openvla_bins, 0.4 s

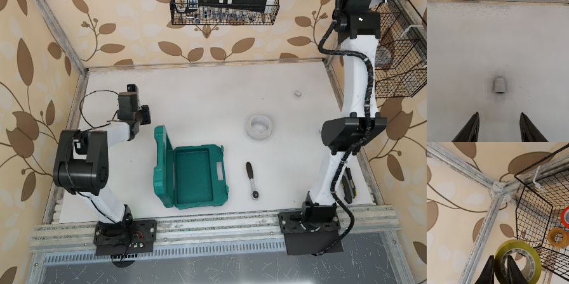R 416 -425 743, 52 -62 59, 39 78 48, 14. L -287 -120 1023, -8 -34 94, 99 -9 5, 44. Camera 917, 0 -49 -87

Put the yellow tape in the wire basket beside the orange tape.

142 133 153 113 119 132 24 128 128 128 128 128 128 121
